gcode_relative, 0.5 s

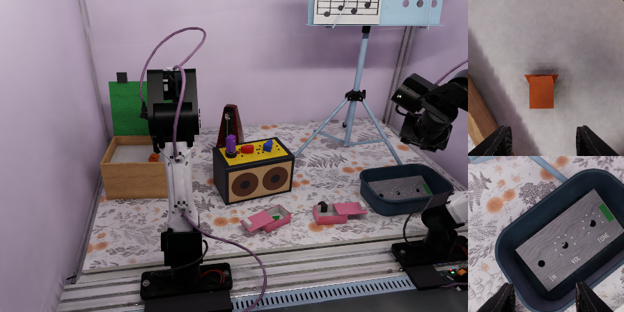R 166 -292 234, 61 -26 -75, -54 -83 -15, 33. L 381 352 155, 28 40 -87, 80 -60 -1, 36. Camera -568 289 688, 84 -13 -52, -15 -99 1

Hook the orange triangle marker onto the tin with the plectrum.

T1 G91 G1 X0.0 Y0.0 Z0.0 A0.0 B0.0 C0.0 S33.8
T2 G91 G1 X4.7 Y8.5 Z-15.8 A0.1 B-0.1 C-0.1 S36.9
